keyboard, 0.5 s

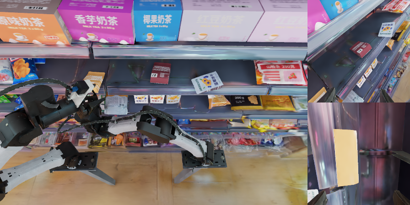R -286 740 457, -22 11 97, 3 -99 12, 83. L -190 533 339, 68 30 67, 60 29 -75, 58. Camera 1111, 2 87 49, 100 -2 0

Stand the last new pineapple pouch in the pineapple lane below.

R> a3 f2 w1
